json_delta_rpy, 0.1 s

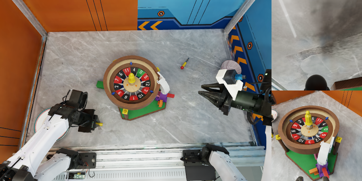R 221 -215 336, 48 76 -45, 84 -54 -2, 20. L 165 201 57, -3 -36 -93, 99 -12 2, 14. Camera 33 21 837, 36 -1 -93, -3 -100 0

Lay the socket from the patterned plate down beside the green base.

{"left": {"position": {"x": 0.5, "y": 0.3, "z": -2.4}, "rotation": {"roll": 0.1, "pitch": -0.1, "yaw": 0.2}, "grip": 0.00}}
